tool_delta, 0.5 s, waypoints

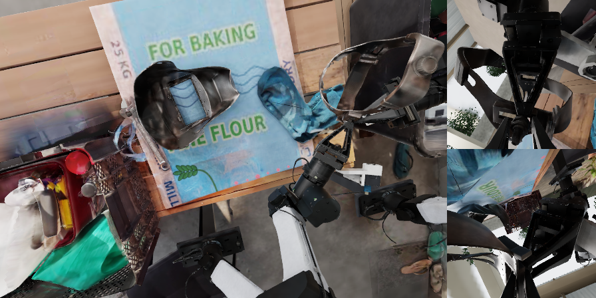R 351 441 -16, -87 31 -38, 26 -37 -89, 10. L 331 446 -36, 42 -14 90, 49 86 -10, 26. Camera 623, 10 98 -18, 99 -10 0

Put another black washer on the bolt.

R503486473508496502490 L540514489496510499502
